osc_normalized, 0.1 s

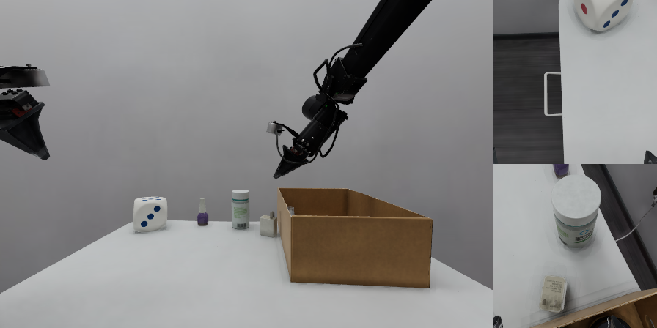R 471 -94 155, 25 61 -75, 93 -36 1, 55. L 258 333 205, 70 -6 -71, -8 -100 0, 78. Camera -37 -12 194, 100 1 -3, 1 -100 -1

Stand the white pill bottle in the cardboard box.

[0.048, 0.105, -0.005, -0.052, 0.022, -0.039, -0.80, 0.000, 0.000, 0.000, 0.000, 0.000, 0.000, -0.91]
